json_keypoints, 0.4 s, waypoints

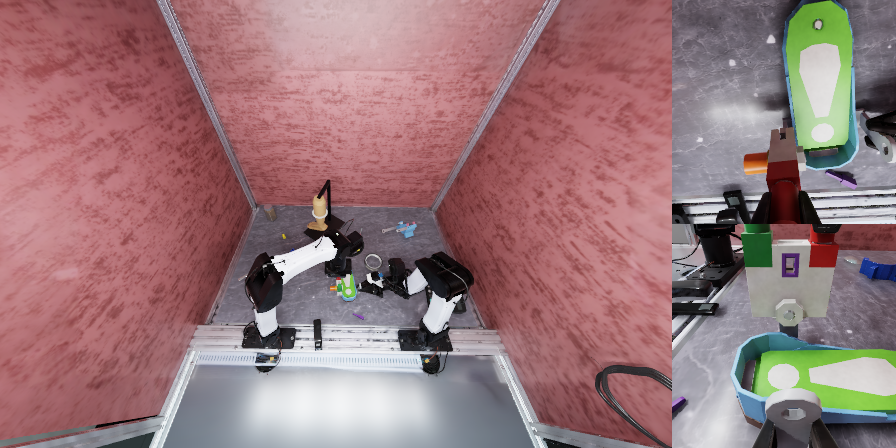R 195 -65 45, -9 96 -24, 99 10 1, 18. L 208 38 135, -2 -3 -100, -2 -100 3, 16. Camera -130 52 873, 64 0 -77, 1 -100 1
{"right": {"points": [206.5, -180.8, 74.6, 176.3, -66.9, 44.9, 214.0, -63.1, 45.5]}, "left": {"points": [210.0, 41.2, 255.3, 207.2, 19.6, 135.9, 207.9, 55.5, 134.8]}}

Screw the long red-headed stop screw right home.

{"right": {"points": [207.3, -181.6, 74.9, 186.3, -66.9, 44.8, 206.2, -65.0, 45.0]}, "left": {"points": [210.1, 41.7, 254.6, 201.4, 31.2, 135.0, 216.1, 44.8, 134.4]}}
